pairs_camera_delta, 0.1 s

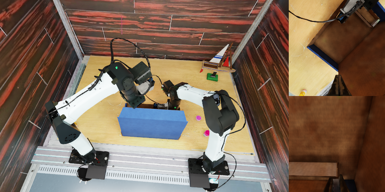R 164 109 948, 0 57 82, 5 -82 57, 8. L -38 33 731, 16 42 89, 62 66 -43, 0. Camera 883, 1 -55 -84

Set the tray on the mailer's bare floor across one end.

R: position x=-3 y=+2 z=+9 rotation rx=+0.4 ry=+0.1 rz=+1.1 grip=-8 | L: position x=+0 y=+17 z=-32 rotation rx=+1.3 ry=+5.1 rz=+2.9
